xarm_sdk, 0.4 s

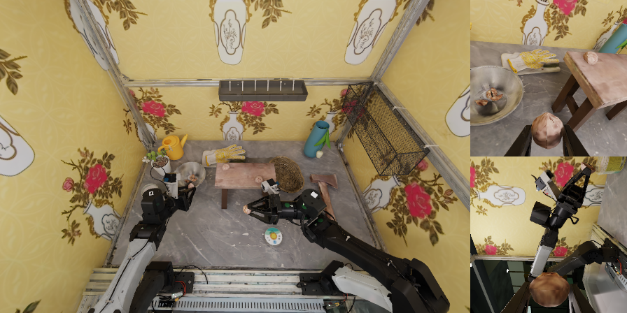R 178 -11 279, 1 100 2, -3 2 -100, 36. L 300 229 199, 83 -44 -35, -35 -89 29, 29. Camera -95 25 890, 63 3 -77, 1 -100 -2
right.set_servo_cartesian([178.2, -11.1, 279.4, -88.6, 1.6, -0.3])
right.set_gripper_position(347)
left.set_servo_cartesian([300.0, 228.9, 198.6, 141.0, -62.9, 14.4])
left.set_gripper_position(274)

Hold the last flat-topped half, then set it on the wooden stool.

right.set_servo_cartesian([178.2, -11.1, 279.4, -88.6, 1.6, -0.2])
right.set_gripper_position(260)
left.set_servo_cartesian([329.5, 340.6, 163.3, 161.0, -51.4, 29.9])
left.set_gripper_position(173)
